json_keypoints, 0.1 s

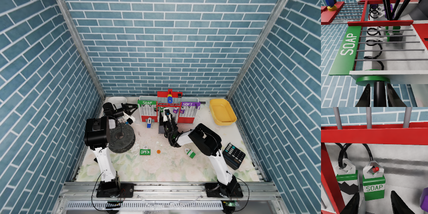R 467 26 130, 98 19 2, 19 -98 0, 47. L 479 225 174, 43 -90 0, 0 0 -100, 25. Camera -126 60 893, 64 -1 -77, 0 -100 1
{"right": {"points": [348.8, 3.0, 128.0, 460.2, 58.7, 130.0, 472.9, -7.3, 129.9]}, "left": {"points": [426.9, 333.0, 173.5, 478.6, 224.7, 150.9, 478.6, 224.7, 196.2]}}

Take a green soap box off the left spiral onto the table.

{"right": {"points": [358.7, 5.6, 124.7, 469.5, 62.7, 124.5, 483.0, -3.7, 125.1]}, "left": {"points": [427.0, 333.0, 173.4, 478.8, 224.8, 150.9, 478.8, 224.8, 195.9]}}
